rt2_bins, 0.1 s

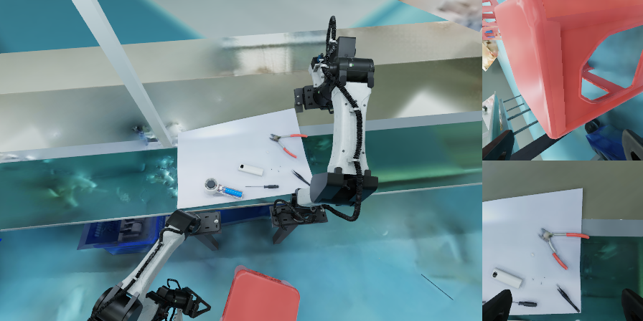R 270 -237 980, 47 2 -88, 2 -100 -1, 94. L -271 204 457, -25 -77 -58, 27 52 -81, 94. Camera -192 24 1510, 47 -3 -88, -10 -100 -2

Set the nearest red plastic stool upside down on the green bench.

0 128 128 128 128 128 128 0 126 124 123 125 131 130 0
